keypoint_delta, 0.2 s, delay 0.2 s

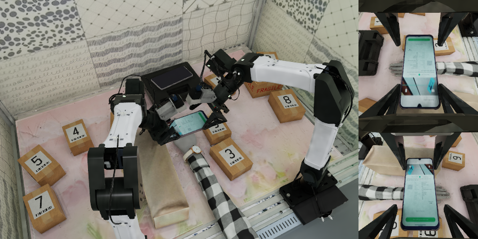R 69 733 593, -62 72 -30, -43 0 90, 91. L -22 740 549, 61 74 28, 43 -2 -90, 74. Camera 909, 0 78 62, 100 0 0

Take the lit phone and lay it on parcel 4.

R523495509503499495499501503 L495498498485498542518496469
